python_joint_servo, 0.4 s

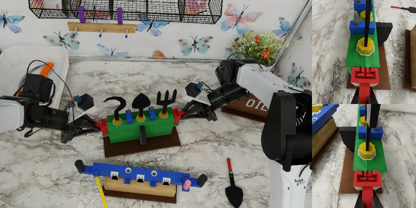R joints 4 135 109 -74 -54 -102, 410 -141 90, -15 81 -56, 98 18 0, 12. L joints -7 107 64 -23 52 60, 363 130 90, 15 -81 -57, -98 -18 0, 12. Camera 1 -4 698, 59 -7 -80, -3 -100 6
right.servo_j([0.070, 2.358, 1.901, -1.299, -0.943, -1.777])
right.gripper.move(0.012)
left.servo_j([-0.127, 1.867, 1.114, -0.402, 0.909, 1.050])
left.gripper.move(0.012)

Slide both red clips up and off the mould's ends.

right.servo_j([0.062, 2.337, 1.998, -1.435, -0.999, -1.780])
right.gripper.move(0.000)
left.servo_j([-0.113, 1.808, 1.199, -0.538, 0.970, 1.077])
left.gripper.move(0.000)
